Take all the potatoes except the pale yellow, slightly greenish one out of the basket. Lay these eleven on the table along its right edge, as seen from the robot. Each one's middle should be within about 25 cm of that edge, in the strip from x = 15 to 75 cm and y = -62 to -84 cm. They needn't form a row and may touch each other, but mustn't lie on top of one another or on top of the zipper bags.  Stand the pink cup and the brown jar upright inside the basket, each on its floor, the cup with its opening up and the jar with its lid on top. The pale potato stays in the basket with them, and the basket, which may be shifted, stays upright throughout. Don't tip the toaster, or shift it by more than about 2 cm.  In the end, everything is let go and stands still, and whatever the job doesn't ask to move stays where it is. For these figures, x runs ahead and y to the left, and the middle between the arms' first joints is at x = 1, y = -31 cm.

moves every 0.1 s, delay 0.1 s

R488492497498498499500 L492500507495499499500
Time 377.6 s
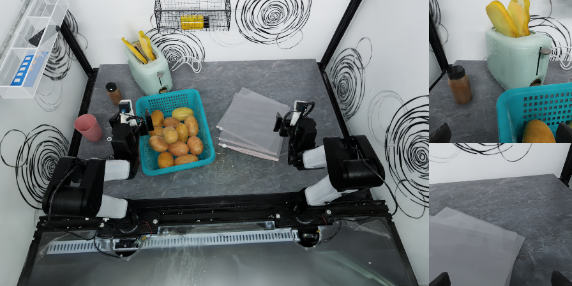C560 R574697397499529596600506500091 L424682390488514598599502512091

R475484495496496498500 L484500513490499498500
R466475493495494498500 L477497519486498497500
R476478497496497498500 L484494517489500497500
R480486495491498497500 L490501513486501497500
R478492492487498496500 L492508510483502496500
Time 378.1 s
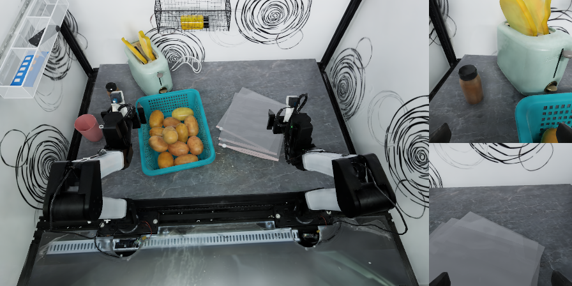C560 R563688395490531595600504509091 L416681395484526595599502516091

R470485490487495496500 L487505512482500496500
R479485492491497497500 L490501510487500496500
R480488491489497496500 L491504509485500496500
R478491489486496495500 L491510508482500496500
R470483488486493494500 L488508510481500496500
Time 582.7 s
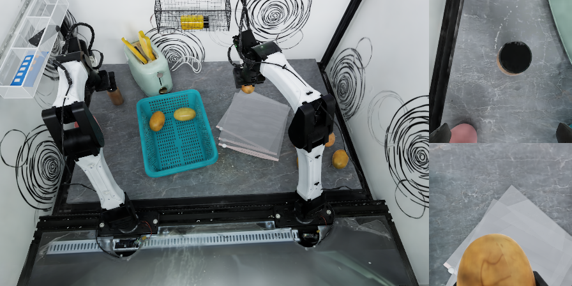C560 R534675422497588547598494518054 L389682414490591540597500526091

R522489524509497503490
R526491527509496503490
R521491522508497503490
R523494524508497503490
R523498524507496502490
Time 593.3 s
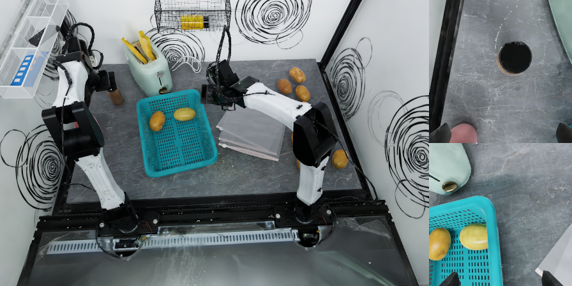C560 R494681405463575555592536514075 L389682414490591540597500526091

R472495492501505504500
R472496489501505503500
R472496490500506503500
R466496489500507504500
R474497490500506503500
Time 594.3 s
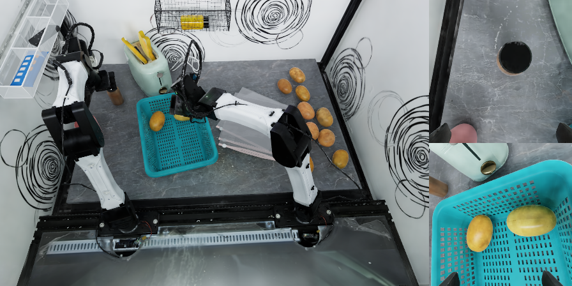C560 R465683392457573554589544512075 L389682414490591540597500526091

R486500492501506500500
R487499495501506500500
R489500494501505500500
R491499495501504500500
R494499496501504500500
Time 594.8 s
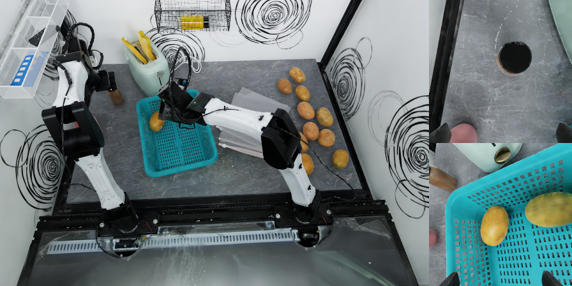C560 R458684388457572554589545510075 L389682414490591540597500526091

R495498498501504500500
R495498498501504499500
R495499498501504499500
R495499497501504499500
R498500497501503499500
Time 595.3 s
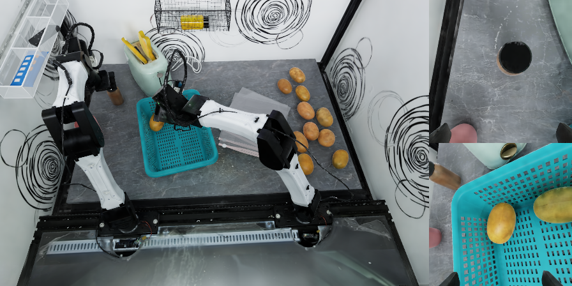C560 R455684387457572554588546509075 L389682414490591540597500526091

R501499499501503499500
R503498501501503499500
R503498501501503499500
R503498501501503499500
R503498502502503499500
R502498501502503499500
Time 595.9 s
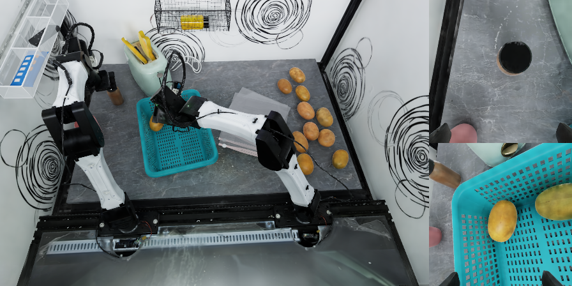C560 R455684386458572554588546508075 L389682414490591540597500526091

R502498501
hold
hold
hold
hold
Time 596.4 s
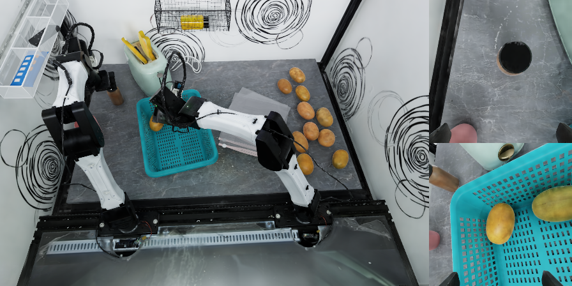C560 R455684386459572556589545507075 L389682414490591540597500526091

hold
R493512506
R487524512501499499500
R485530514
R484535517501498497500
R483533520502498498500
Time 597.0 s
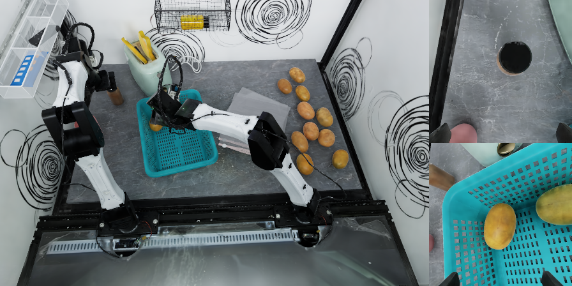C560 R451693389461574555590543506075 L389682414490591540597500526091

R482523520503498500500
R483525522503498500500
R485525524503499500500
R486524524503499500500
R492518518
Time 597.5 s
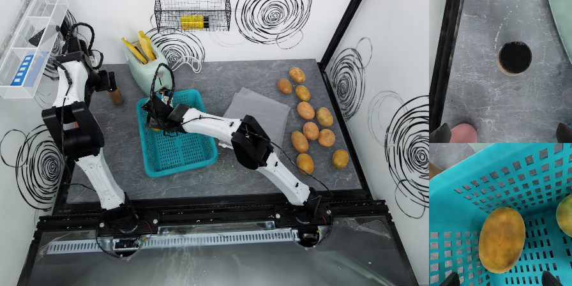C560 R443705395461573556590542508075 L389682414490591540597500526091

R494514515
R495510514
R495510515
R498514513
R500515511
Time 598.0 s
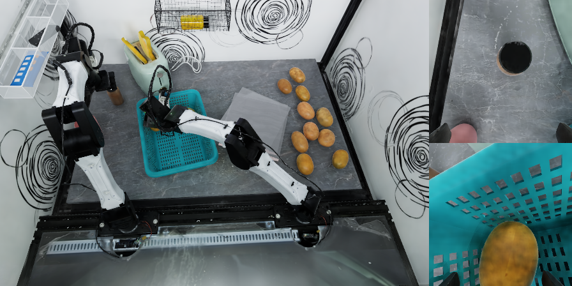C560 R440708399460571558590543509075 L389682414490591540597500526091

R500515509
R500514507
R499514506
R499515505499498498500
R500513504499498498500
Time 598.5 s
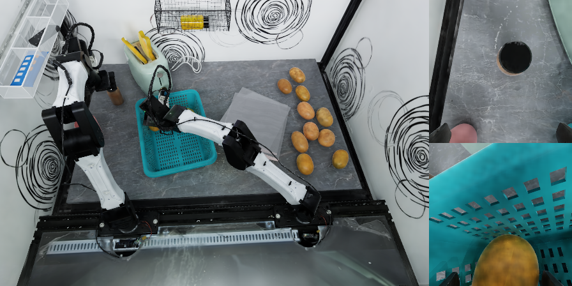C560 R438711402460571558590543509075 L389682414490591540597500526091

R502512502499498498500
R502509501499498498500
R502508501
R502508501
R502508501
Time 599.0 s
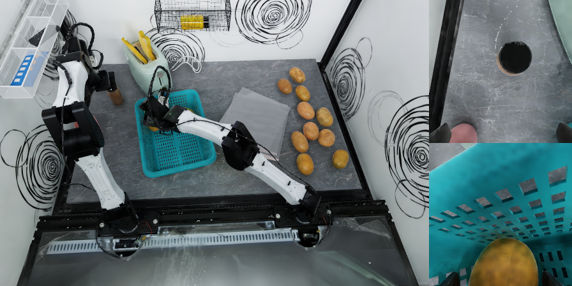C560 R438712403460571558590543509075 L389682414490591540597500526091

R502508501
R502507501
R501506500
R500504499
R499503498
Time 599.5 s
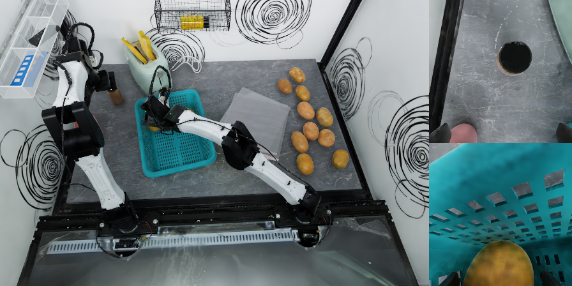C560 R439713403461572558590542510075 L389682414490591540597500526091

R499503498
R500502499
hold
hold
hold
